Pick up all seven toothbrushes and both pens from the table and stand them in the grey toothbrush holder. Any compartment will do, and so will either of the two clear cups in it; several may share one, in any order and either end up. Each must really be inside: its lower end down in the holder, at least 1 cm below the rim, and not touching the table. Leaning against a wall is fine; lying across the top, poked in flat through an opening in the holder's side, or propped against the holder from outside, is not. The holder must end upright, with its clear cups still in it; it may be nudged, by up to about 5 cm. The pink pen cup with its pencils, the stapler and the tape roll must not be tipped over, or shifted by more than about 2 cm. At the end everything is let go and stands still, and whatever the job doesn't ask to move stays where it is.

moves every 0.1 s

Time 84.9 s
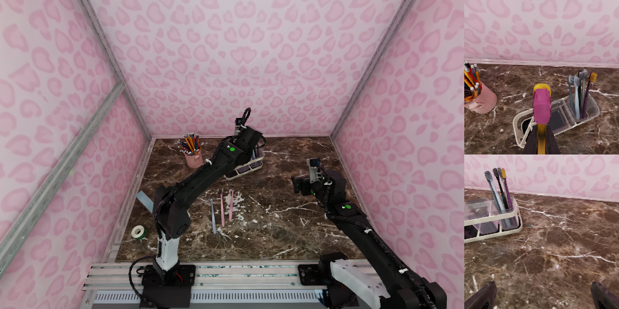C550 R575673363482549586598500520092 L506654394493553584600503506007

L499496511508499496494
L498496525516499494494
L497489536523499491494
L496486543523499490494
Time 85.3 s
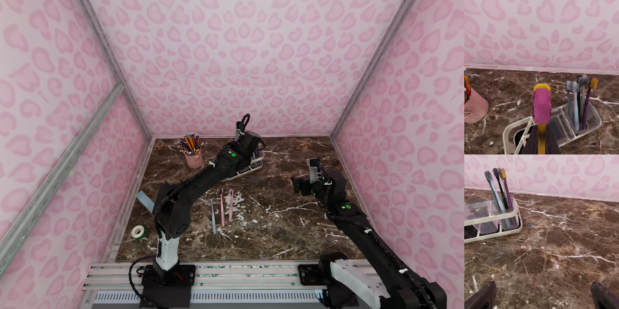C550 R575673363482549586598500520092 L507660400495545589600499506007

L495480546522499489494
L501494536516500492494
L506521525509501496494
L511547511503503499494
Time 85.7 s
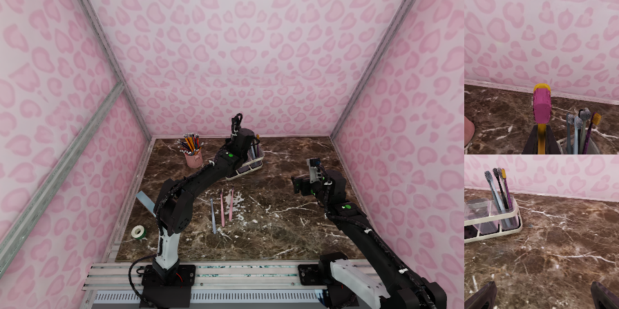C550 R575673363482549586598500520092 L506659410495531595599491509007

L511558503501503499494
L511557497502502499494
L512551496503502497494
L513539495504502497494
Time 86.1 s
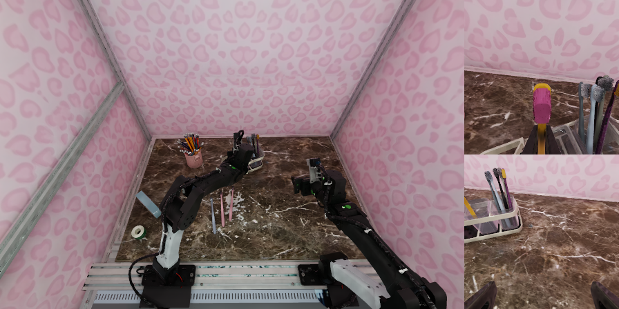C550 R575673363482549586598500520092 L507680408495534594599493508007

L511531495504501496494
L507518497504501496494
L505511499504500497494
L503505500503500497494
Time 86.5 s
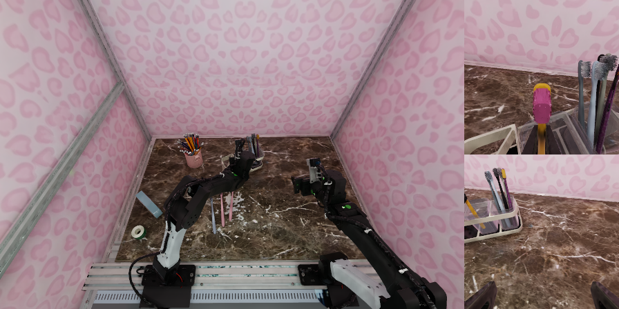C550 R575673363482549586598500520092 L509686407496531595599492507007

L503504501
L502505500501501499519
L502506499500501499519
L502507499499501500515
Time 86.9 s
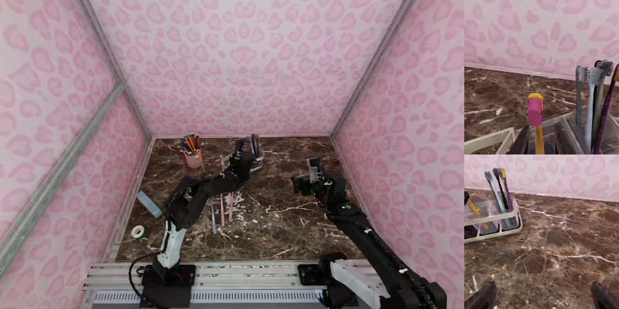C550 R575673363482549586598500520092 L509685407496529596599490507025

L501508499
L501509499
L501508499
L502508493
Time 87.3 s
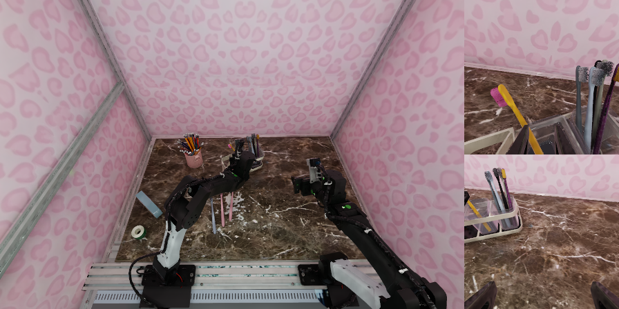C550 R575673363482549586598500520092 L509685407496529596599490507025

L502507487
L500507472495501500500
L497501460492501498500
L489496453484500496500
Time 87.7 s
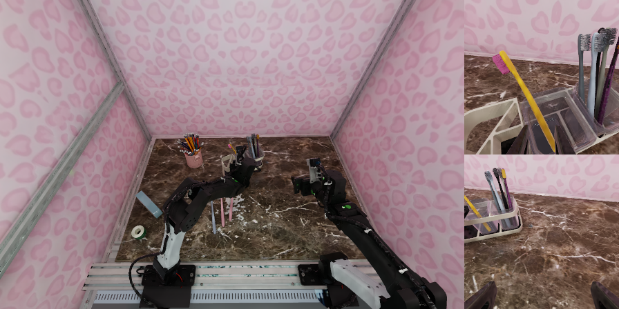C550 R575673363482549586598500520092 L510691398496536593600493506025

L482493451477499495500
L475503452469499496505
L471520448462500497505
L470530447457501498500
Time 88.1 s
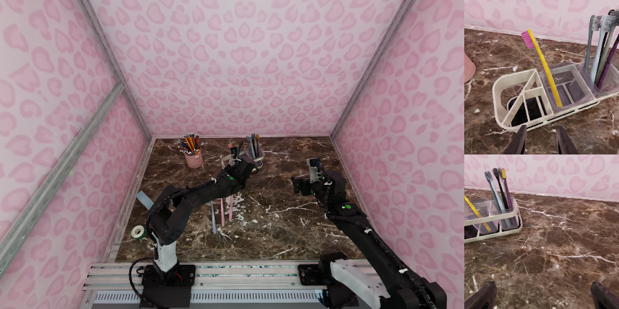C550 R575673363482549586598500520092 L504688385498558582599491509030

L468531446456501498500
L466527446456500497500
L467523444457500497500
L468521442457500496500
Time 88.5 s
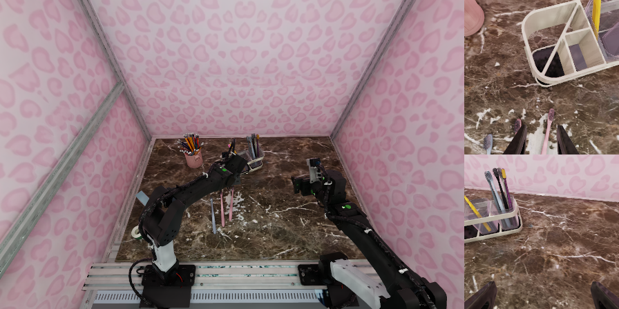C550 R575673363482549586598500520092 L494697373497585553599496512030

L468520441456501496500
L468520440456501496500
L469520440456501495500
L472524441457502496500
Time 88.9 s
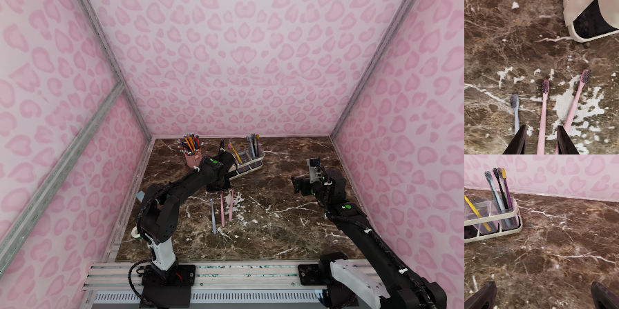C550 R575673363482549586598500520092 L484703360499598519599498516030

L474528443457502497500
L481525452465502497500
L487518461473502497500
L494507471483502497500
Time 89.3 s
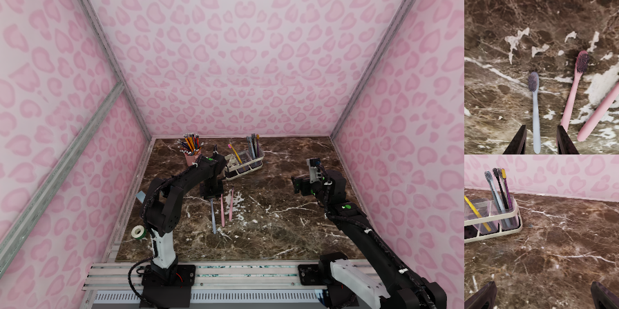C550 R575673363482549586598500520092 L478710352501600492599501515030

L496503477488501498500
L496503480489501499500
L495502481490500499500
L495502482491500500500
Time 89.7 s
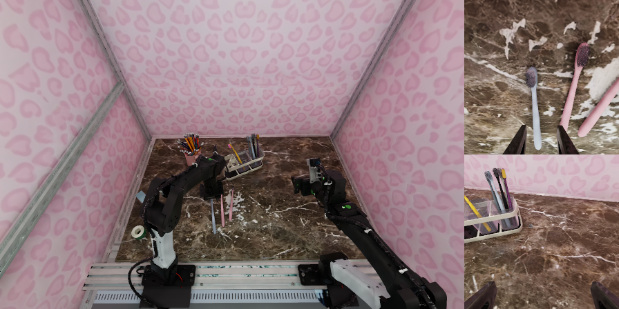C550 R575673363482549586598500520092 L478710351502600490599499514030

L495502483491499500500
L495502483491499500500
L495502483491499500500
L495502483491499500500
L495502483491499500500
L495502483491499500500
L495502485492499501500
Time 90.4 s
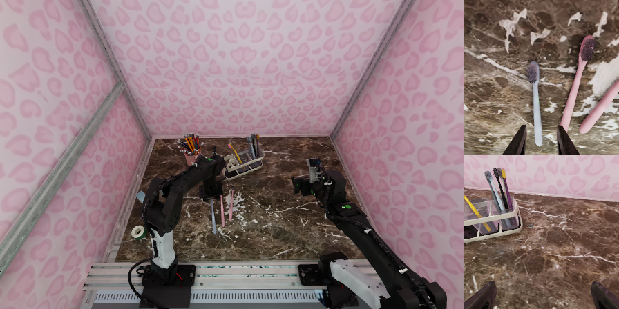C550 R575673363482549586598500520092 L478710349502599487599500514030

L496502489494500501500
L498502493497500500500
L499501496
L499501498
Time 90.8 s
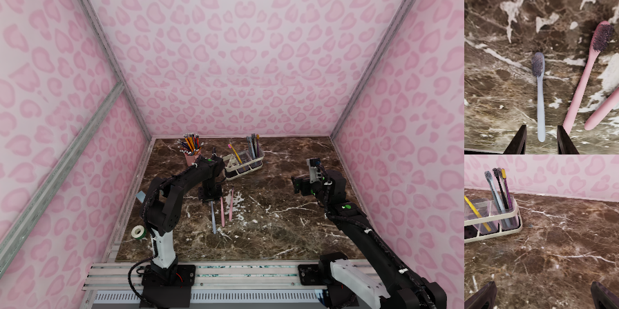C550 R575673363482549586598500520092 L477711346502599483599501515030

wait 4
L499504500
L499509501
L498518502500499500500
L499526505
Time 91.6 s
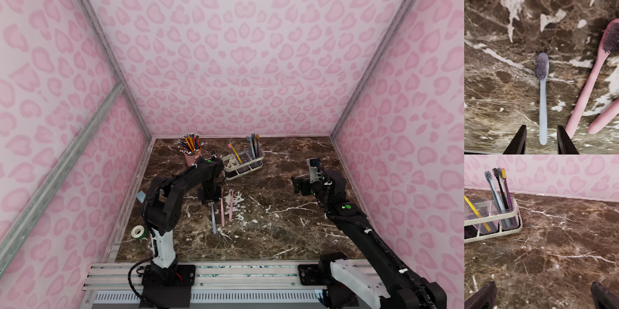C550 R575673363482549586598500520092 L476714346502598481599501515030

L499529506
L501527507
L503522507
L503518507
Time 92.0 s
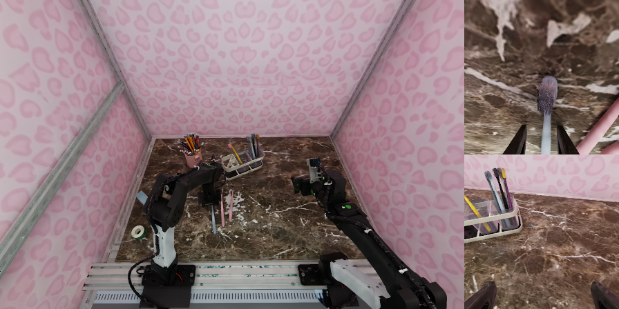C550 R575673363482549586598500520092 L475721346501598480599502516030

L503514506
L503513506
L503513505
L502513504
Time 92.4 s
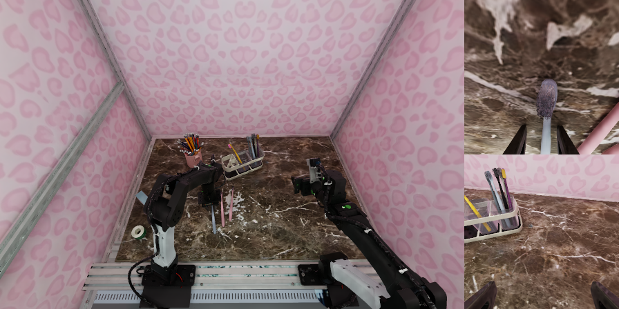C550 R575673363482549586598500520092 L475722346502598480599501516030

L502513504502500500470
L502513504502500500470
L500513504502500502489
L499510504502500502494
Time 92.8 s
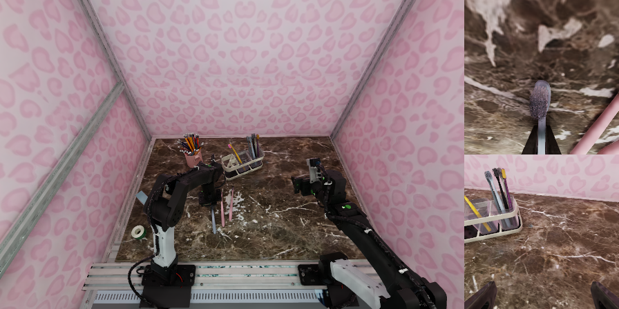C550 R575673363482549586598500520092 L476722346504598481599499516007

L499510504502500502494
L500510504501500502494
L500503503
L501497503
L503481505504501502494
L506465508506501502494
L511451516513503501494
L517442521519504501494
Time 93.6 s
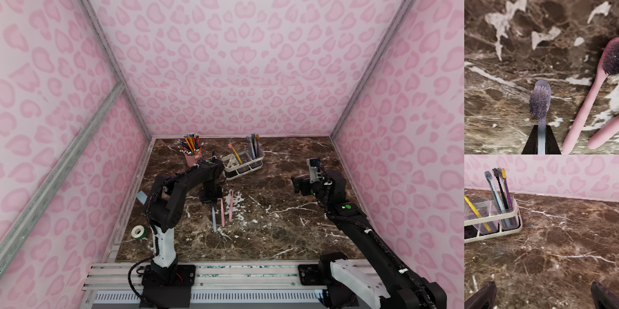C550 R575673363482549586598500520092 L478715349503599485599499514007

L521440525523505501494
L523443529525504501494
L523448532526504501494
L523449535527503502494
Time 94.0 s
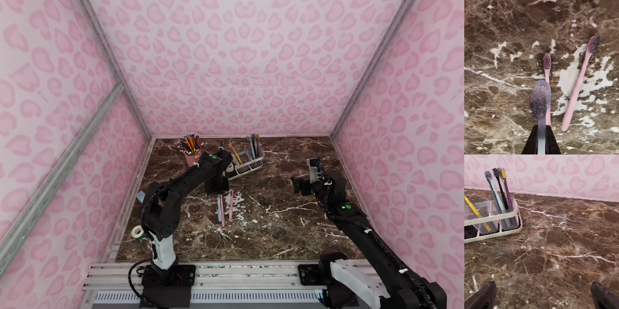C550 R575673363482549586598500520092 L486701356503600506600497506007

L525448538528503501494
L527446541530503500494
L528446542530503499494
L528446543531504499494
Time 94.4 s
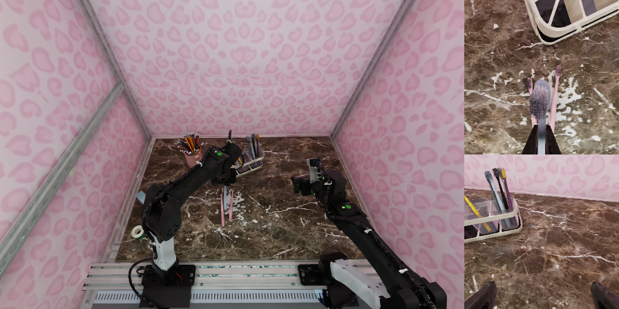C550 R575673363482549586598500520092 L493689365503596528600497499007

L529445545531504499494
L530446545532505499494
L531446546532505499494
L532449547531505499494
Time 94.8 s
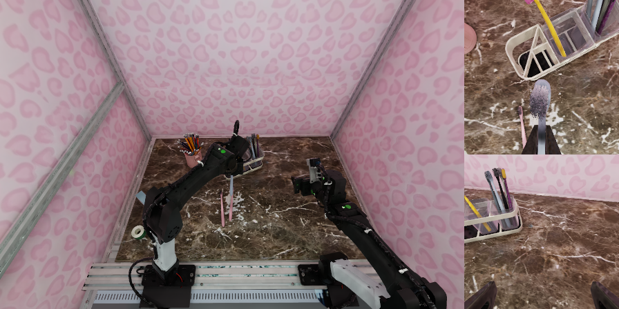C550 R575673363482549586598500520092 L501676375506586550600497492007

L533447547531505499494
L533445547532505499494
L532441544532505499494
L530437543531505498494
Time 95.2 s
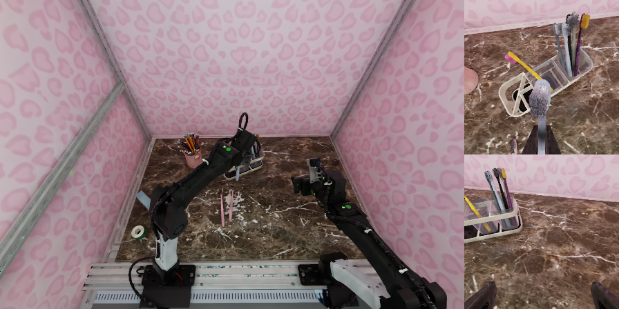C550 R575673363482549586598500520092 L509666386510573568599501485007

L524442536526504497494
L518449528521502497494
L512463518515501497494
L509472513511500497494
